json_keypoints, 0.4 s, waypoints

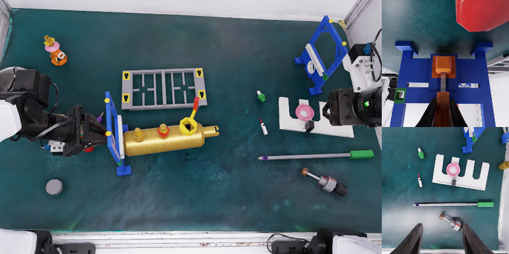R 271 -318 226, 41 0 -91, -1 -100 0, 52. L 269 190 92, 11 -73 -68, 99 15 1, 14. Camera -14 21 724, 44 -5 -90, -2 -100 5
{"right": {"points": [222.7, -317.5, 335.4, 271.6, -281.5, 225.7, 271.2, -353.9, 225.7]}, "left": {"points": [255.3, 277.7, 173.6, 285.6, 192.8, 92.6, 252.4, 187.8, 92.4]}}

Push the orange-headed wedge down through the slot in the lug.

{"right": {"points": [222.5, -317.4, 335.2, 271.4, -281.0, 225.5, 271.0, -354.3, 225.5]}, "left": {"points": [253.7, 275.4, 162.3, 276.1, 193.0, 77.4, 256.4, 189.8, 77.6]}}
